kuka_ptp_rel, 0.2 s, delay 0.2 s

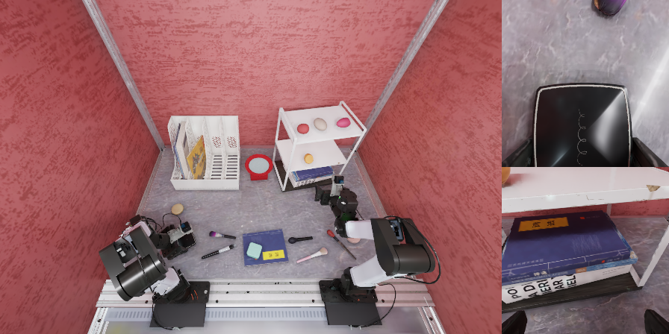R joints 1 90 23 49 0 1, 400 -300 110, 95 1 -31, 1 -100 -1, 91. L joints 39 83 32 -45 30 101, 183 345 14, 25 -45 -86, -87 -49 0, 74. Camera -110 58 884, 63 -1 -78, -1 -100 0

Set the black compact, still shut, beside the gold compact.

L: PTP_REL {A1 -0.29, A2 -2.03, A3 1.86, A4 -5.27, A5 -0.03, A6 -0.16}
L: GRIP(52.9)
